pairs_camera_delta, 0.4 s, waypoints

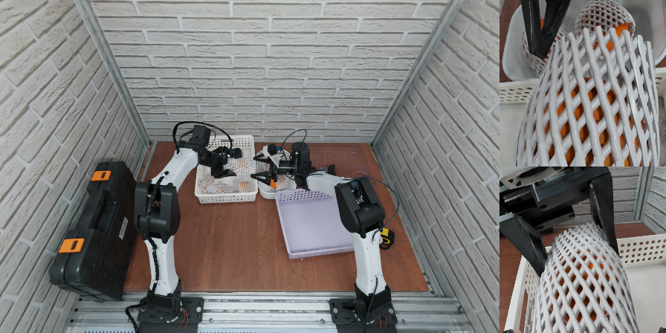R 22 2 946, -98 -1 19, 13 -76 64, 84. L -66 -1 955, 68 22 70, 7 93 -37, 66. Camera 897, 0 -63 -78

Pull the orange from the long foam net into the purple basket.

R: position x=-41 y=+0 z=+9 rotation rx=-0.8 ry=-2.0 rz=-2.5 grip=-1 | L: position x=+0 y=+0 z=+0 rotation rx=+0.0 ry=+0.2 rz=+0.0 grip=-10
